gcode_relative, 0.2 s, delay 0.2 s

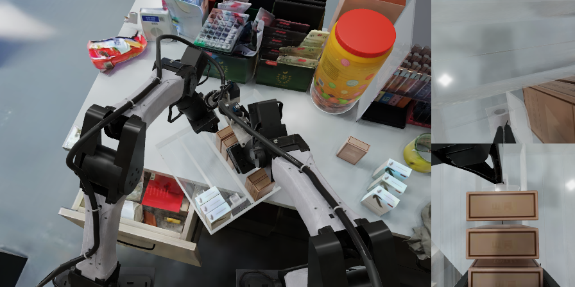R 318 -100 92, 40 26 -88, 54 -84 -1, 54. L 402 -29 44, -8 -45 -89, -87 -40 28, 0. Camera -21 -42 860, 42 1 -91, 2 -100 0

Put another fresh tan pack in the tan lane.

T1 G91 G1 X0.0 Y0.0 Z0.0 A0.0 B0.0 C0.0 S73.4
